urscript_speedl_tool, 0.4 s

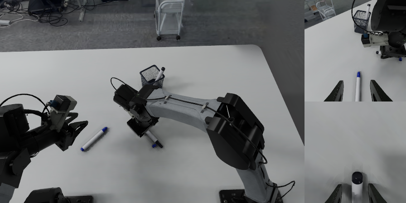R -36 684 265, -6 100 6, 72 1 69, 42. L -222 525 228, 50 56 66, 79 1 -61, 42. Camera 698, 0 87 49, 100 0 0

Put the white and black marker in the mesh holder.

speedl(in_tool([0.002, -0.003, -0.006, 0.01, 0.01, 0.00]), a=5) # right
rq_move(154) # right
speedl(in_tool([0.000, 0.000, 0.000, 0.00, 0.00, 0.00]), a=5) # left
rq_move(140) # left
